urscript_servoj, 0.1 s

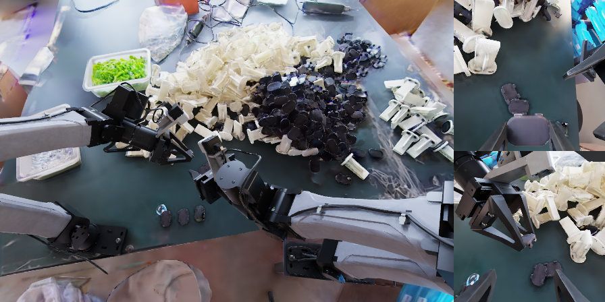R joints 67 74 25 24 17 18, 181 9 123, 59 69 -41, 69 -70 -17, 66. L joints -26 84 42 -18 48 12, 226 69 96, -1 -81 -59, -77 -37 52, 42. Camera -50 -91 632, 48 8 -87, 9 -99 -4
servoj([1.1729, 1.2834, 0.4350, 0.4176, 0.2882, 0.3105]) # right
rq_move(71) # right
servoj([-0.4492, 1.4591, 0.7371, -0.3073, 0.8314, 0.2012]) # left
rq_move(138) # left

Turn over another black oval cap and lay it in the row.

servoj([1.0204, 1.3069, 0.3435, 0.7854, 0.0088, 0.1002]) # right
rq_move(68) # right
servoj([-0.3779, 1.4832, 0.7415, -0.2222, 1.0361, -0.0129]) # left
rq_move(166) # left
